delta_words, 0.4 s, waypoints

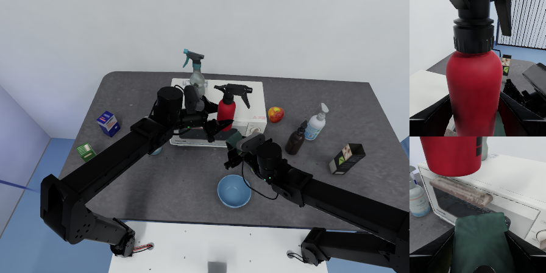R 104 649 423, -47 34 82, 87 -1 50, 49. L 67 538 443, 94 20 29, 29 0 -96, 48. Camera 845, 0 83 56, 100 -1 0

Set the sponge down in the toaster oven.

R left 116 down 95 near 16 tipnear 1 ccw 4 close 42 L right 68 down 12 away 130 ccw 22 tipright 1 close 43
